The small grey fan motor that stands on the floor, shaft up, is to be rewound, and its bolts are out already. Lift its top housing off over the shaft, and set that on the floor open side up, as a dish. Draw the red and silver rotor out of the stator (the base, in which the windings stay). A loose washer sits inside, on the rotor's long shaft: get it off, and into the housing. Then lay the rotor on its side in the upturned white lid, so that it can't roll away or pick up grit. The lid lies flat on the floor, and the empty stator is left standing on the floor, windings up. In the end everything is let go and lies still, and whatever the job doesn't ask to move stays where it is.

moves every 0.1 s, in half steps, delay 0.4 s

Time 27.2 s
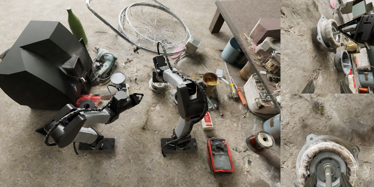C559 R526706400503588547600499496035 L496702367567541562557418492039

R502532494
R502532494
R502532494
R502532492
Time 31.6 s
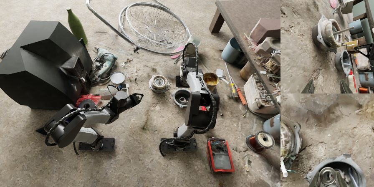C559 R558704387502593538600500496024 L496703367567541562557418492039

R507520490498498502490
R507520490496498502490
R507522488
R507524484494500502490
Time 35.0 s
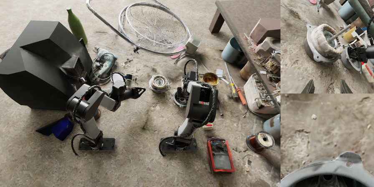C559 R564726380501594533600501493024 L499707381581535548557433452039

R500426504 L532460528538542502500
R502402508 L531462522536544502500
R500416504 L525472513528534502500
R497420488 L523474511526534503500
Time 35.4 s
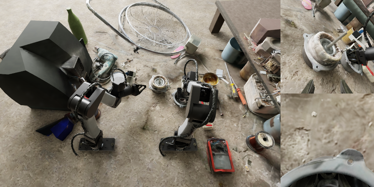C559 R563726379501595531600502493031 L501703387584530545553439442039

R494424472 L521474513528534502500
R494428472 L519476515524532503500
R492418468 L519474517526532503500
R492418458 L521474515526532503500
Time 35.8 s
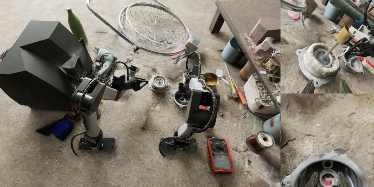C559 R564714381501594535600501493031 L504699391590525536544450425039

R490426457 L519478513524530501500
R492428458 L519478515526534503500
R492434458 L521478517528538502500
R494454468 L527482519532540504500
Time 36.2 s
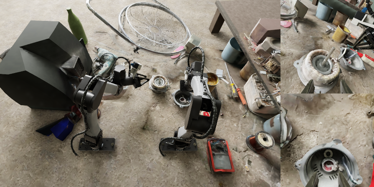C559 R563704378501594534600501493031 L507696395593523527534461414039

R495470480 L531490512532542504500
R497484488 L534508498526538505500
R498486494 L533518490520532503500
R500484500 L531520484514528501500
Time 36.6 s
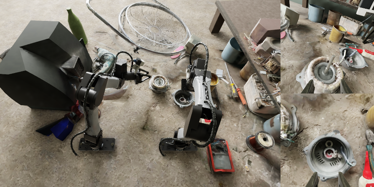C559 R562694373501594534600501493031 L510692400596522517523475406039

R500484502 L531514482512524499500
R500484504 L529506486512522499500
R500484504 L521498489510516497500
R500484504 L520498491508516498500
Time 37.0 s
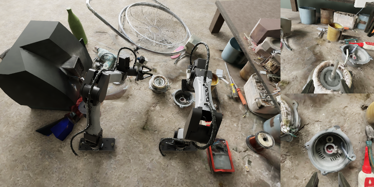C559 R562693371501595532600502493031 L514694403597523507510489401039

R500484504 L520500491506516498500
R500484504 L524502491506516498500
R500484504 L523502489504516498500
R500486502 L517498489502514496500
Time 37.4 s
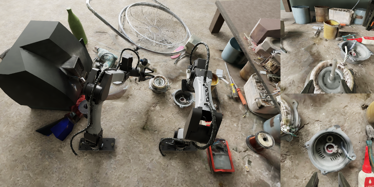C559 R562693370501595531600502493031 L517696402597524502504495400039

R500492500 L513496489500512496500
R500496500 L510492491500510496500
L508492492500508496500
L510492491498508496500
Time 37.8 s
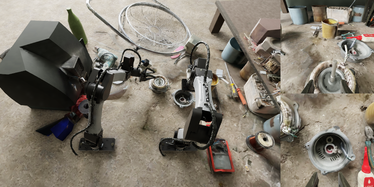C559 R562692371501595532600502493031 L519697402597525500500499400039

L510490491498508496500
L510490491498508496500
L508490492498508496500
L508490494498508496500
